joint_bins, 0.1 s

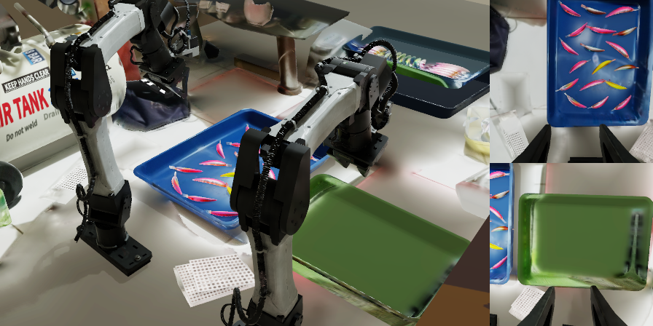R joints 8 83 89 -73 -2 5, 313 -177 261, 39 9 -92, 8 -99 -7, 38. L joints 24 83 90 -77 10 19, 293 327 262, 39 -3 -92, 4 -100 4, 52. Camera -465 -600 850, 61 56 -56, 68 -74 0

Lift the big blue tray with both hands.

134 133 127 133 127 134 103 132 134 127 130 131 132 139
